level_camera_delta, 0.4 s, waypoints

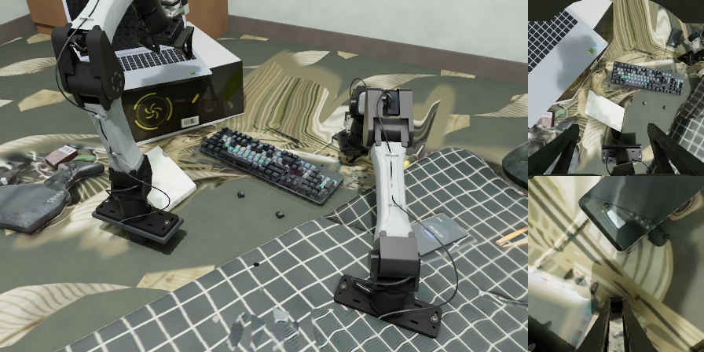R 263 808 1106, -4 94 33, 100 1 9, 17. L -224 450 1057, 21 89 39, 91 -3 -42, 92. Camera 822, 0 62 78, 100 0 0

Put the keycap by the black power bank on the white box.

R499467485499500500490 L500500500
